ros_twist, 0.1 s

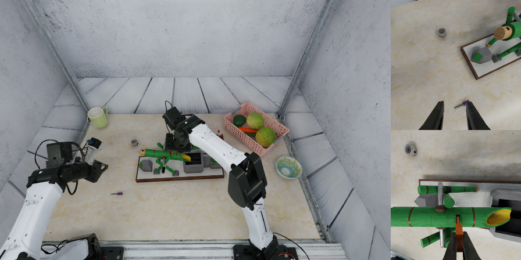R 374 27 170, 27 33 -91, 7 -94 -32, 7. L 283 298 190, 62 -25 -75, -38 -93 0, 29. Camera -127 -64 881, 65 0 -76, -1 -100 0

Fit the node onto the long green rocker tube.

right_twist: {linear: {x: -0.002, y: 0.022, z: -0.057}, angular: {x: 0.00, y: 0.00, z: 0.00}}
right_gripper: {position: 0.000}
left_twist: {linear: {x: 0.000, y: 0.000, z: 0.000}, angular: {x: 0.00, y: 0.00, z: 0.00}}
left_gripper: {position: 0.030}
